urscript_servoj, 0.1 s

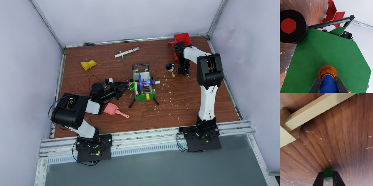R joints 8 122 89 -56 16 -63, 400 -299 18, 3 -28 -96, 94 -32 13, 11. L joints -17 90 15 62 43 -97, 285 99 120, 49 -86 -15, 30 1 95, 18. Camera -199 45 936, 46 -2 -89, -9 -100 -2
servoj([0.1323, 2.1335, 1.5519, -0.9834, 0.2879, -1.1032]) # right
rq_move(224) # right
servoj([-0.3001, 1.5680, 0.2677, 1.0799, 0.7470, -1.6887]) # left
rq_move(203) # left

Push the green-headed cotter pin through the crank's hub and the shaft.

servoj([0.1265, 2.1009, 1.6079, -1.0701, 0.2697, -1.0831]) # right
rq_move(255) # right
rq_move(255) # left
